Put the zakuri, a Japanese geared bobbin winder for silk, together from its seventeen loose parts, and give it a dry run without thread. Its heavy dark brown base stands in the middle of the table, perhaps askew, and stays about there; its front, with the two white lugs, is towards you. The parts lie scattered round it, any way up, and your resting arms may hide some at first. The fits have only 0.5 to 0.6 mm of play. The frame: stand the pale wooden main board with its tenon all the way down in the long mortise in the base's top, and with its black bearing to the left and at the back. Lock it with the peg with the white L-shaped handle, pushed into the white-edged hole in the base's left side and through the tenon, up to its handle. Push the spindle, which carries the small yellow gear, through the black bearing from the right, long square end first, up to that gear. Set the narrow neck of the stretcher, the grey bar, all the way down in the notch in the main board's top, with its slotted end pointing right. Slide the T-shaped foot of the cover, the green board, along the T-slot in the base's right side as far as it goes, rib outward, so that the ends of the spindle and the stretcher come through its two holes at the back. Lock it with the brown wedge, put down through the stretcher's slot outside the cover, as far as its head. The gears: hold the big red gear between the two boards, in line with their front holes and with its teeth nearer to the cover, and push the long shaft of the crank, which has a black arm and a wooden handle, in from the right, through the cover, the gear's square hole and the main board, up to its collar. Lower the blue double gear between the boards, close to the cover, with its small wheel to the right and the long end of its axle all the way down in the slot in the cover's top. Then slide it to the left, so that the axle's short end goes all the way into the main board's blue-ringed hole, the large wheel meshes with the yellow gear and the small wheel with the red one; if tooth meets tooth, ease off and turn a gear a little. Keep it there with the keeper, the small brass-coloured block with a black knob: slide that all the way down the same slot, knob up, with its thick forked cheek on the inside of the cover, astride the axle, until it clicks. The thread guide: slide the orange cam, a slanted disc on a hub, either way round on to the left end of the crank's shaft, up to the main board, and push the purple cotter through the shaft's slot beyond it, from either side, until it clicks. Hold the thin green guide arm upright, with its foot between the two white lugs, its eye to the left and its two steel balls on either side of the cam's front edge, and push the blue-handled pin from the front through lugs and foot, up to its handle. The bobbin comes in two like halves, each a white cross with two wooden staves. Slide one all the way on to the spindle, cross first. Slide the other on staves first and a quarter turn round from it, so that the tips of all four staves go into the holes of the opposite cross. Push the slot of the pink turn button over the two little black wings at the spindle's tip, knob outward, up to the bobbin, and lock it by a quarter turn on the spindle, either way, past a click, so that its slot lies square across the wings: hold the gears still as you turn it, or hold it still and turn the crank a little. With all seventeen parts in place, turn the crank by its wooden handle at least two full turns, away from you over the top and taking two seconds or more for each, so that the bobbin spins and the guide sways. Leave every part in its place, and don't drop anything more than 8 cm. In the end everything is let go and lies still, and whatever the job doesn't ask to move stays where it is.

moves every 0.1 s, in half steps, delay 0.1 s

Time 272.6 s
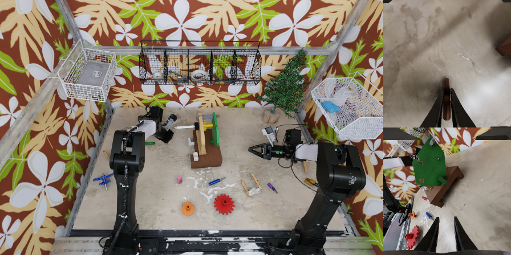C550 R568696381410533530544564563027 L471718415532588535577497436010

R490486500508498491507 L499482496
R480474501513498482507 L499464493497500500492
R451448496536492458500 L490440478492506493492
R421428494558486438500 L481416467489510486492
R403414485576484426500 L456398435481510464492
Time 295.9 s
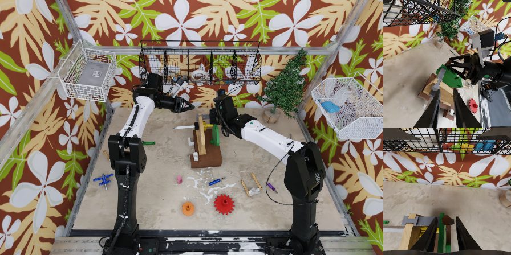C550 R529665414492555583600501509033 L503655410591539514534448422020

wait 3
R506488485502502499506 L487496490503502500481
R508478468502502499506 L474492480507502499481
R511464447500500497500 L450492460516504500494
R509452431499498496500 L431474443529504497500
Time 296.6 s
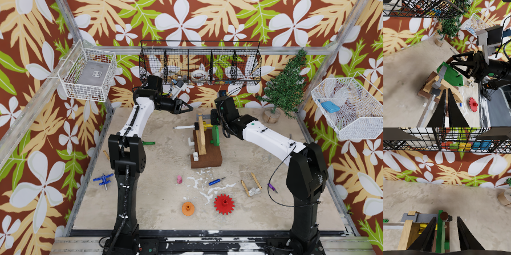C550 R530664411492555583600501509039 L501660409591541512535446424000

R500472398489482486500 L429458434547506495500
R495500373480466475500 L436452433560510495500
R496548357471450464500 L456480445569512496500
R492580353465438459500 L469516455572514496500
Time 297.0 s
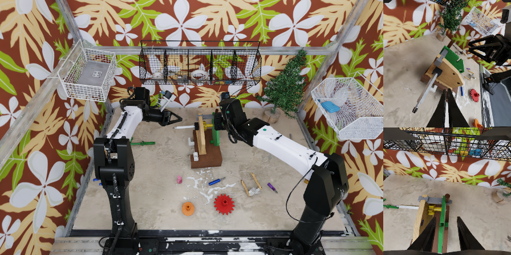C550 R531657396487558581598497519039 L489664399590540516536452420000

R493604354463430458500 L485560468571514499500
R491612355463424460500 L496580483574514499500
R495610353465422466500 L512586498577514500500
R496604352467420472500 L523584507577514500500
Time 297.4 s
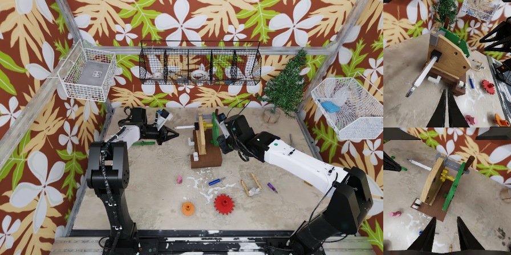C550 R532670374476573564585485550039 L486682390591537520532469411000

R499598349470420478500 L537588514567512500500
R501594348471420483500 L544602510553512499500
R504592348473422489500 L556578509540508499500
R507588346474422493500 L558548515530504499500
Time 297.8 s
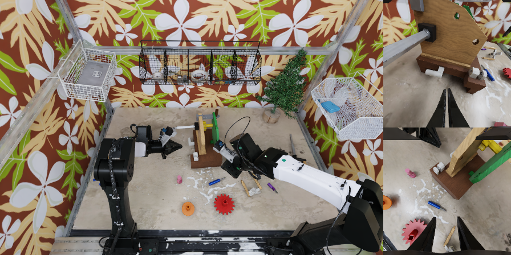C550 R535684352466584542560486579039 L490703388592533522528487405000

R509580352478428498500 L556506522524500498500
R509568362481434502500 L554484523520500499500
R505552391485448504500 L536482520514498499500
R500536418487462506500 L518486516510496500500
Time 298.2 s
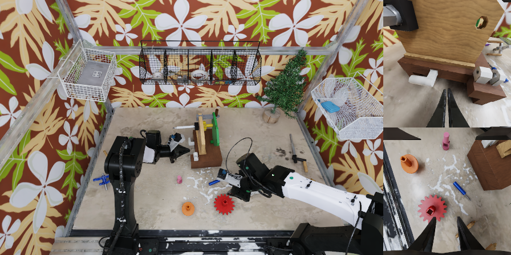C550 R539697330458588520531493595039 L499708388593531522524495403000

R494520451491476505500 L505490516507496499500
R492512471493484503500 L501492514506496501500
R492506481494490502500 L500494513
R493506485494492502500 L499494511
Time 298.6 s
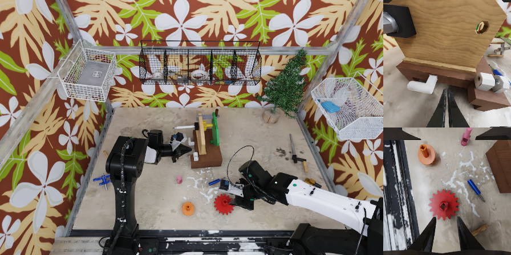C550 R540699324454588514521495598039 L501707389593530523525496403000

R496508485493494501500 L500494510
R496508485493494501500 L501494507
R497508487493496498500 L502496506
R500510490493496498500 L501496504
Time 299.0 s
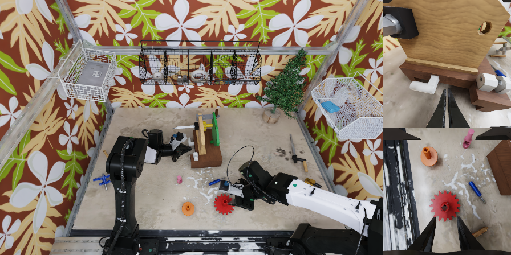C550 R539699323452587513519496598039 L501707390592530524526498404000

R502510493 L501496502
R505508496 L501498502
R504504499
R504502499
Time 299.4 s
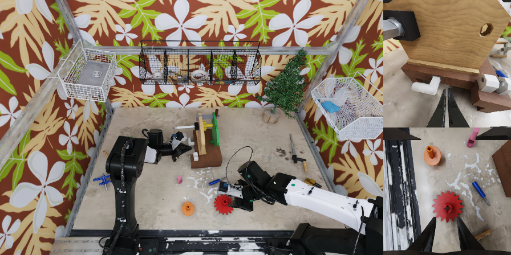C550 R538700322452587510517498598039 L501707390592530525526498404000

hold
hold
hold
hold
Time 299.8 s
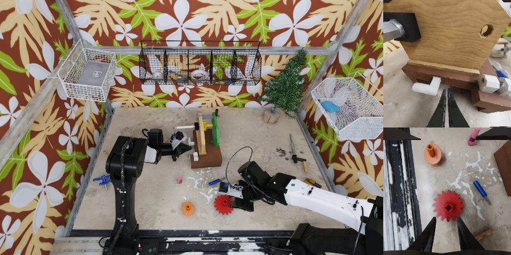C550 R539700321453588509517499599039 L501707390592530525526499404000

L506500498
L513500500
L517500499
L520500502
L518498501502502499500
L517496502
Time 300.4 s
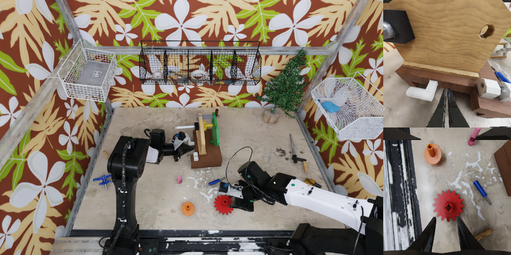C550 R539700321453588509517499599039 L503707390592530523525498403000

L516494500503502497500
L517492499503504497500
L522490498503504497500
L527490499506504498500
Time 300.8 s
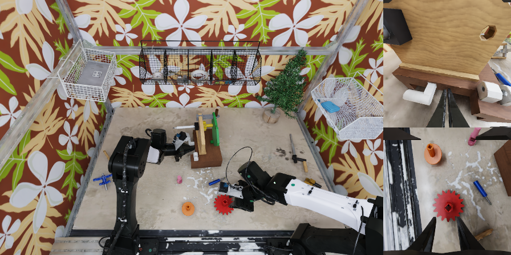C550 R539700321453588509517499599039 L504707390593530523525497403000

L531490501506504498500
L537490501506504498500
L542490502507504499500
L548490502509506498500
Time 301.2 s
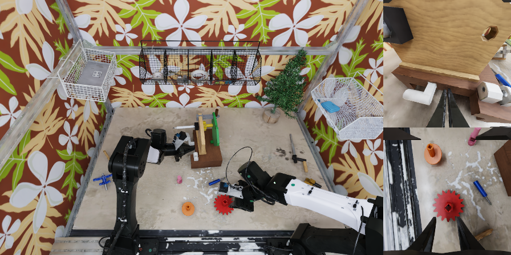C550 R539700321453588509517499599039 L504707390593530523526495403000

L547490501510506500500
L547490501510506500500
L532492502508504501500
L521496504508500504500
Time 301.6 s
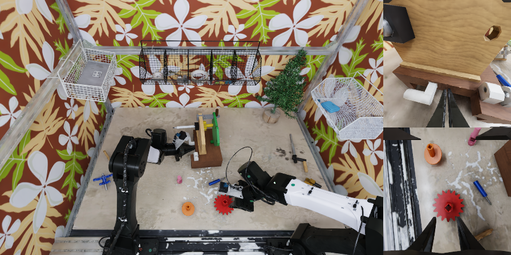C550 R539700321453588509517499599039 L505707390593530523526495404000

L508496504508500504500
L495496504508500504500
L495496504507500502500
L497496503507500502500
L498496501
L498496501
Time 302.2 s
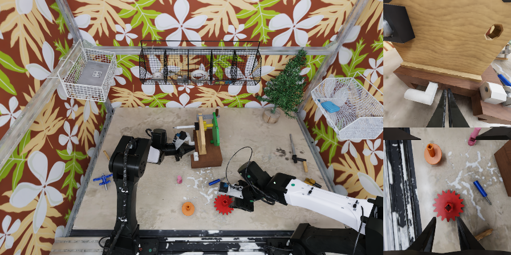C550 R539700321453588509517499599039 L504707391592530524526496404000

L497496500
L497496500
L497496500
L497496500
L497496500
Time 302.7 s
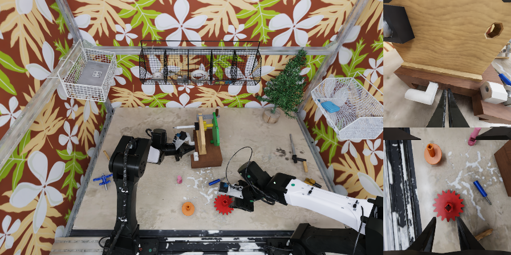C550 R539700321453588509517499599039 L504707391592531524526498404000

L499496498
L499496498
L499496498
L499496498
L500494500
L500494500
L500494500
L500494500
L501494502
L501494502
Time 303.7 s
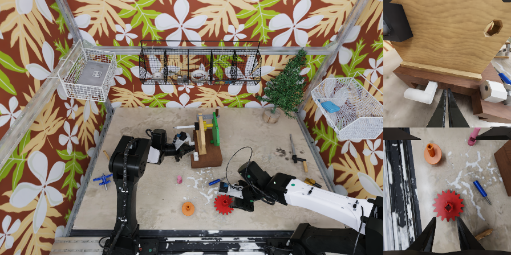C550 R539700321453588509517499598039 L504708390592531524526498404000

L501494502
L501496502
hold
hold
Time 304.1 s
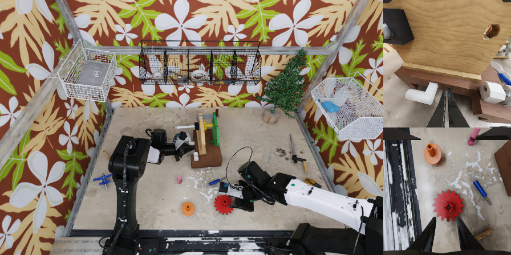C550 R539700321453588509517499598039 L504707390592531524526498404000

hold
L507498499500502497500
L515496496500504497500
L515496496
L522496492500506497500
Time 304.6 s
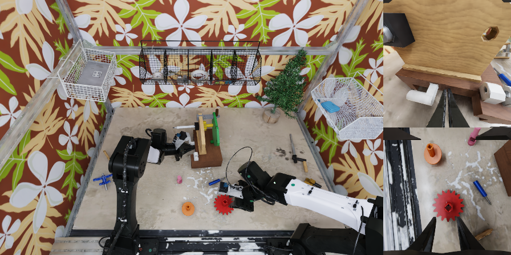C550 R539700321453588509517499598039 L504706391592530525526499403000

L529494492500508497500
L535494492500508497500
L539496494500506497500
L539494494500506497500
L545494495500508497500
L550494495503508497500
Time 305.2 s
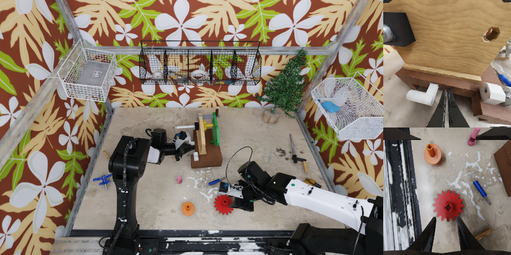C550 R539700322453588509517499598039 L504706391592530525527498404000

L550494495503508497500
L553494496503508497500
L556494496506508498500
L556494496506508498500
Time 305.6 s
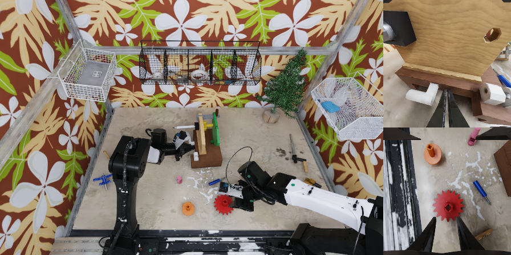C550 R539700322453588509517499598039 L505706391592530525527497404000

L556494496507508499500
L555494495507510499500
L555494495507510499500
L555494495506510498500
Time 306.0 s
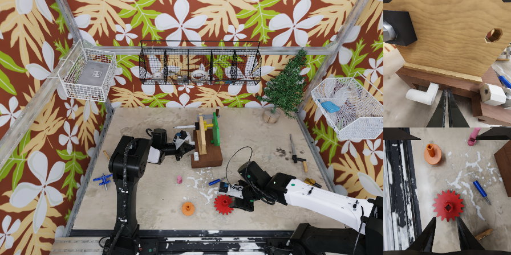C550 R539700322453588509517499598039 L505706391592530525528496404000

L555494495506510498500
L555494495506510498500
L555494495507510499500
L560494495507510499500
L566494496507510499500
L572494496509510498500
L576494495509510498500
L575494494507512497500
L571494492507512497500
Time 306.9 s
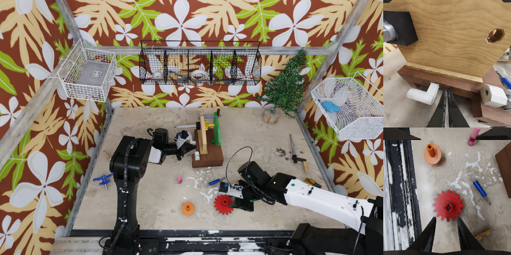C550 R539700322453588509517499598039 L506706392591531527529497404000

L567496490506514495500
L562496488506516495500
L562496488506516495500
L562496488506516495500
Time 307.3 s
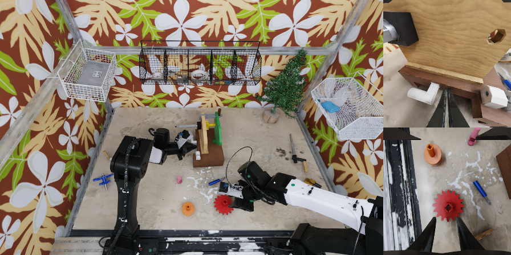C550 R539700322453588509517499598039 L507706392591531528530497405000

L544498488505514496500
L525500490505512496500
L512504490503510497500
L499506493503510497500
L501506492503510497500
L502504490502510499500
L507506489500510497500
L507506489497508497500
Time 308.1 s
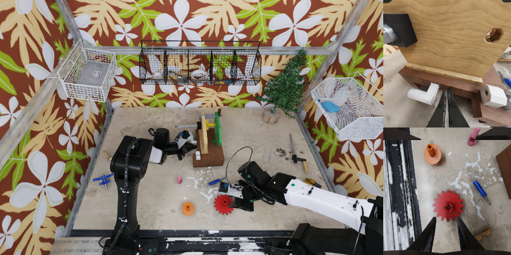C550 R539700322453588509517499598039 L507706392591531528529500404000

L505506491497508497500
L505506491497508497500
L505506491497508497500
L505506493497506497500
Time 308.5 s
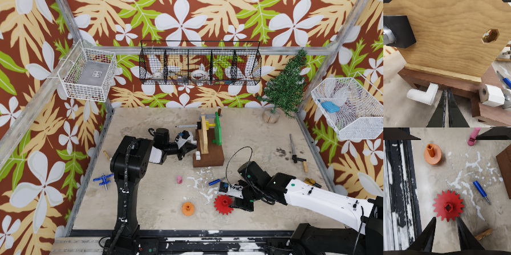C550 R539700322453588509517499598039 L507706392591531527528500404000

L502508496
L502510499
L502510499
L502510499
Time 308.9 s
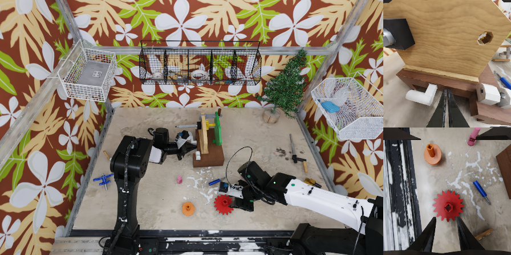C550 R539700322453588509517499598039 L507706391593529524526499403000

L500510500
L500508500
L500504500
hold
